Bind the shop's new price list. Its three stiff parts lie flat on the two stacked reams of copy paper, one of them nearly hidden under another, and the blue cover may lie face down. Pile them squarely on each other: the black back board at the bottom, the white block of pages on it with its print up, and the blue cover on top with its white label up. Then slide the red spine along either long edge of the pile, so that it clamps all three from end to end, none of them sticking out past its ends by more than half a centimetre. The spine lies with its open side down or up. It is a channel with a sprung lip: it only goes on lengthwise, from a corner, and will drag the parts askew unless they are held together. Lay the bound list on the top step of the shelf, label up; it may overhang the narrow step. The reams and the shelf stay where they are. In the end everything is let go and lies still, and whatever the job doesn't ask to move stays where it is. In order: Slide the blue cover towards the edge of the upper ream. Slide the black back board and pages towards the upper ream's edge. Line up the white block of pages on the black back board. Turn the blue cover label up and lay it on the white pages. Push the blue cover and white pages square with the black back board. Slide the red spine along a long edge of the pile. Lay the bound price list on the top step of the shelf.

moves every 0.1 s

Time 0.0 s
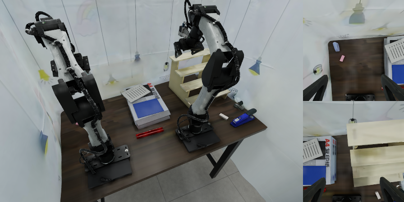C543 R546596439486588545594498533094 L415597394485588546594499533094

R494504499499495500466
R488507498499489499466
R472517494498474498482
R457525490497461498500
R445530484498450499500
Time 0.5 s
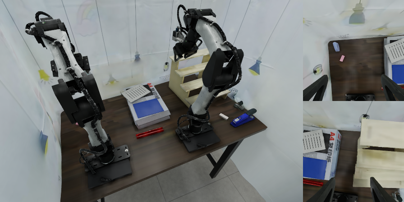C543 R539602437479590537584497554060 L415597394485588546594499533094

R442530481499445501500
R441530476501442503500
R441528473502440505500
R444526468502441507500
R447524464502443509500
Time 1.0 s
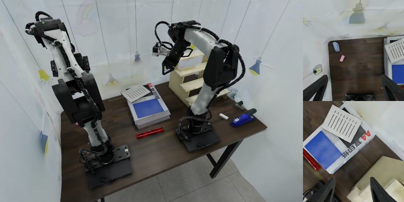C543 R518615426461591513531500595060 L415597394485588546594499533094

R459518469502454509500
R469512475502464509500
R481505485502477508500
R487502490500486506500
R491500492499492505500
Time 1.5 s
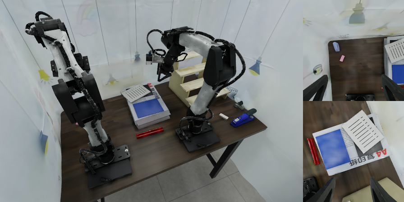C543 R510619421454589501497498600060 L415597394485588546594499533094

R493500493498494504500
R493500493498495503500
R494501492497496503500
R495501493497497502500
R497501496498498502500
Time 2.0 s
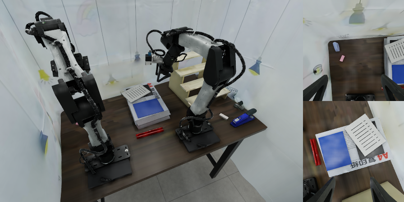C543 R509619419452588498493498600060 L415597394485588546594499533094

R499501497
R500500498
hold
hold
hold
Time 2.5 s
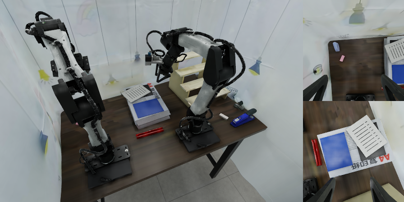C543 R508619419451587497492499600060 L415597394485588546594499533094

R502507499501499496509 L500507506504498496460
R504515497502496493509 L499513512508496492460
R510536492504490483506 L500530525518491481460
R517554490507485475500 L501537536528486473476
R525565490511480467500 L506542539537484465486
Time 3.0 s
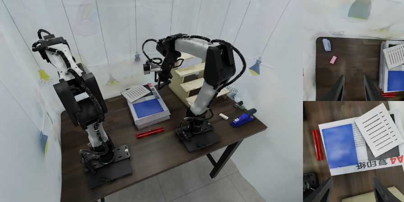C543 R509630413464593491480502598069 L415614397497586551588478542034

R532568493515478464500 L510538541543484462500
R530559498516480468500 L514530537545487460500
R526549503516483473500 L518521534546491460500
R516533509513489482500 L520508534543497462500
R508522512511495489500 L521498533540502464500
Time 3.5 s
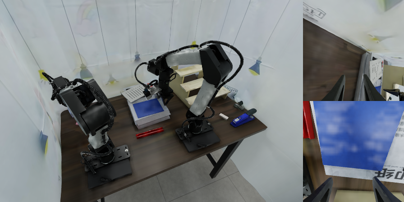C543 R515651406495600495457503590069 L423641404521557580551424541033

R505513513509498494500 L525489526535507466500
R504509511507500495500 L531490515530511466500
R506506508505500495500 L540488499524515468500
R506504507504501495500 L546486487520519470500
R507503506504501495500 L541481485517518478500
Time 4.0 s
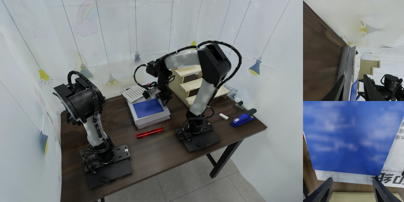C543 R514653408496600498456500590069 L434648406541525588515403521033

R508503505503501495500 L533480485514517484500
R508503505503501495500 L521478491511513492500
R508503504503501495500 L513480495509510497500
R507502504503501496500 L509485496506507500500
R505501503502501497500 L508491496504506500500
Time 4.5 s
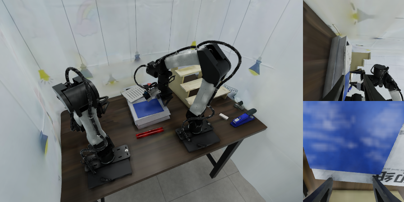C543 R516654409499600500456499590069 L441644403552510585504401510033

R503500502 L507494496503505499500
L507494497502505499500
L506496497502504499500
L504499498
L502500499
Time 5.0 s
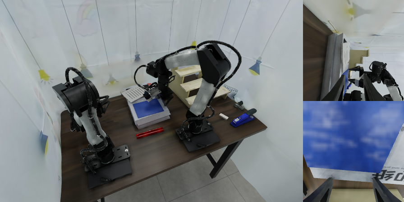C543 R516654409500600502456499590069 L442642402556507583504400507033

hold
L500502500
L500502500
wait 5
R498500498 L501503501
R497500497 L502506502
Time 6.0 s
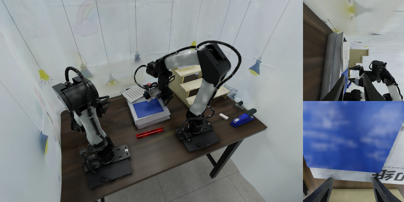C543 R516654409500600502456499590069 L443643402557507582502400507033

R494500493 L504511503499500501500
R491500489 L505514505499500503500
R488500485 L506516507500500504500
R487500483 L506519507501499505500
R485500479 L506519507502498506500
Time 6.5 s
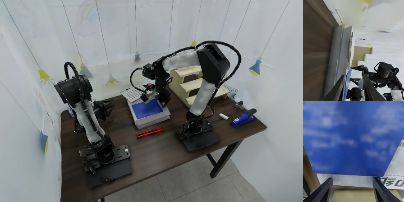C543 R513654406501600503455498590069 L448650402561510579499401513033

R484500476 L505516507503498508500
R484500474 L502510507504498508500
R485500474 L500507507505498508500
R487500476497502502500 L497504506505497507500
R489500478497502502500 L496501505504497507500
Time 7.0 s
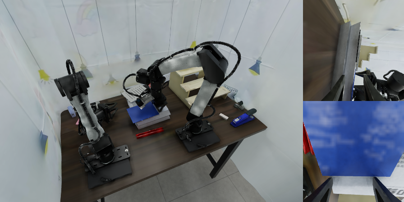C543 R507654397502600504455497589069 L451656403562512578501401515033

R492500483497502502500 L495498505504497506500
R494500487497501501500 L495498504504497506500
R496499491497501501500 L495498504504497505500
R497499493497500501500 L495497504504497505500
R498495494497500501500 L496498503503498504500
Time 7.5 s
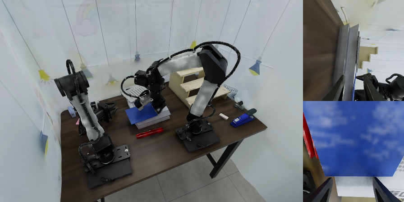C543 R506654395501600504456497590069 L450656404560512579504401512033

R498492495497500501500 L497499502502499503500
R496485505497499501500 L498500501
R492477517497498502500
R486477538498497502500
R485482553498495501500
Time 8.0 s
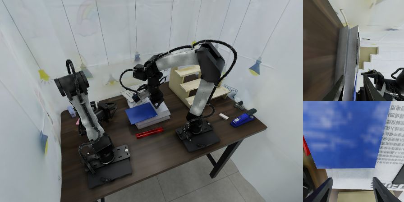C543 R503649403501600504458496591069 L450656404560512579506401511033

R489490562497493500500
R493493564497491500500
R500496566498490501500
R505497565498489501500
R509501560498489501500
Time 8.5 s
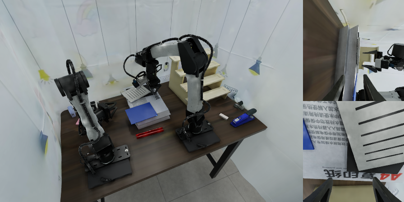C543 R502649431501600504458497590069 L450656404560512579507401511033

R510504554497489501500
R506508535497490501500
R501510519497491501500
R497509504498492501500
R494507502499494502500
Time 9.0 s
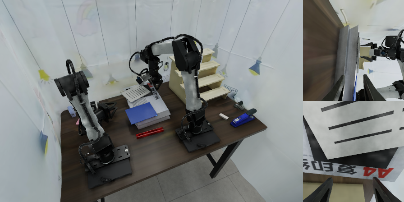C543 R505653443503600501453500588069 L450656404560512579506401511033

R494504502500495503500
R494505501500496503500
R495505500499496502500
R495504500499496502500
R495504500499496502500
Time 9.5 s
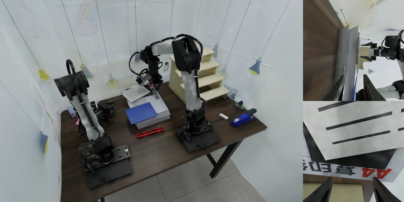C543 R505654444503600502453499588069 L450656404560512579506401511033

R495504500499496502500
R495503500499496502500
R496503499499497502500
R496502499499498502500
R497501499
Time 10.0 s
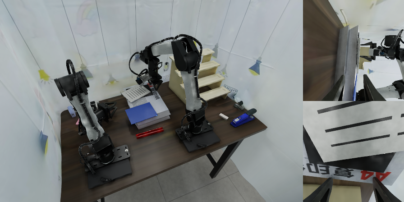C543 R504654444501600502450499587069 L450656404560512579506401511033

hold
hold
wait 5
R499500499
R496500499
R490500498500499500500
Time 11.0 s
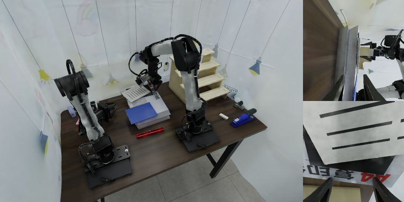C543 R503655443500600501449499586069 L450656404560512579506401511033

R484499497
R476499495500497500500
R471499495500495500500
R470499494499496500500
R471499494499496500500
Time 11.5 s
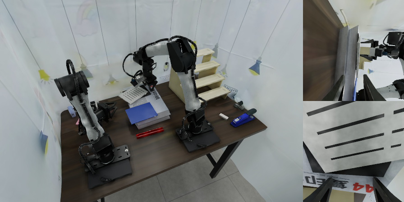C543 R495655442501600502444498583069 L450656404560512579506401511033

R473499494
R475499493
R481499493
R486499494498503500500
R491499495498503501500
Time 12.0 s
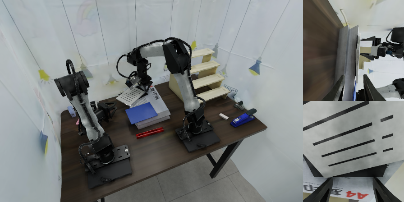C543 R487655441501600503440498580069 L450656404560512579506401511033

R494499497498503501500
R495499497498503501500
R495499497498503501500
R495499497498503501500
R496499497
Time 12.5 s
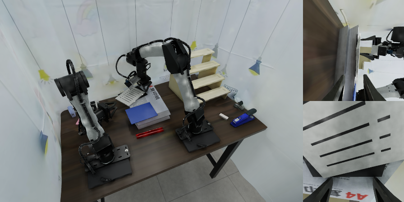C543 R487655440501600502441499581069 L450656404560512579506401511033

R498499497
R499499498
hold
hold
hold
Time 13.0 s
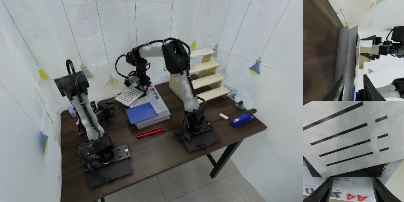C543 R486655440500600501443499582069 L450656404560512579506401511033

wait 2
R502499500
R503497501
R507490502
R510482504500501500500
R517467500499505505490
R525454496499510509490
R534442486498517515494
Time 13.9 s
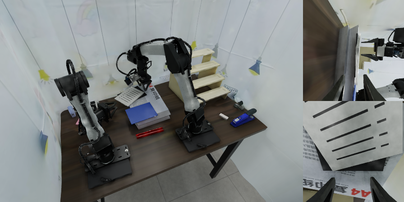C543 R487651438498600496444502583060 L450656404560512579506401511033

R541432477498523520500
R542434465495526522500
R539441459494527524500
R535452455492527524500
R532459454491526524500
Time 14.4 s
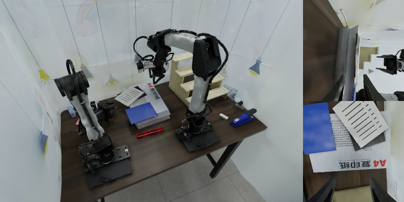C543 R504626424468594495474496597060 L450656404560512579506401511033

R522468463493521520500
R515476473495516516500
R507487486497510510500
R505494495498507506500
R504497499500505504500
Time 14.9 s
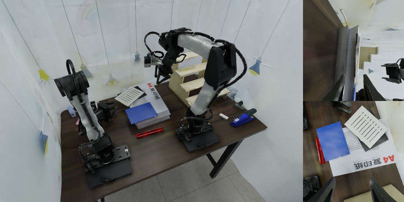C543 R508619415453588494489501599060 L450656404560512579506401511032

R505497501502504503500
R505498502503504502500
R505497503503503502500
R504496503504503502500
R502496504504501502500
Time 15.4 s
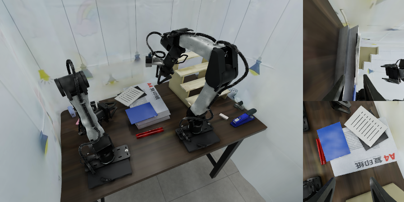C543 R509619414452588495492501600060 L450656404560512579506401511032

R500498503
R499500503
R498501503
R499500503
R499500502
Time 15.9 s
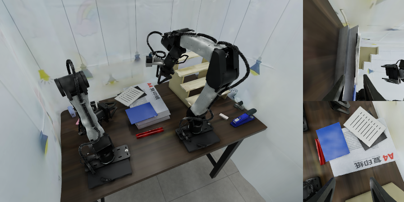C543 R509619415451587496492500600060 L450656404560512579506401511032

hold
hold
hold
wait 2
L502499503
L503498506499499500500
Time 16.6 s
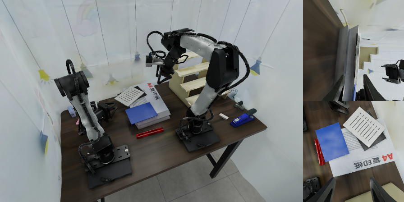C543 R509619415451587497492499600060 L450656404560512579506401511032

L506496515
L507494523499497502500
L506495526499495502500
L503496525499493502500
L499500519498493501500
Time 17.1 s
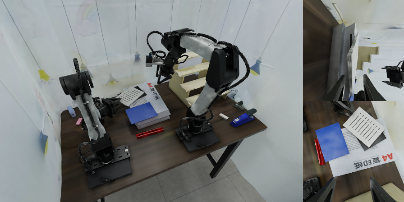C543 R509619415451587497492499600060 L455654410562513577507401512032

L496501514499493501500
L494501510499494501467
L495501507499495501467
L496501506500496501487
L496502505499496501494
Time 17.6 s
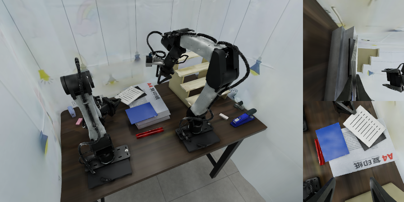C543 R509619415451587497492499600060 L455654412560513579507401512006

L496503505499496501494
L497502504499497500494
L497500503499497500494
L497497502499497500494
L496493503499500500494
